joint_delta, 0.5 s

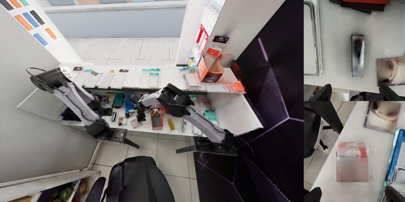R joints 64 154 106 -27 -20 -53, 175 188 115, -20 36 -91, 88 48 0, 91. L joints 41 123 31 10 5 31, 188 463 101, 14 2 -99, 16 -99 0, 69. Camera -82 5 803, 53 10 -84, 11 -99 -5

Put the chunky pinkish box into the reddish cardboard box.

R500578499595511532501 L500500500500500500499
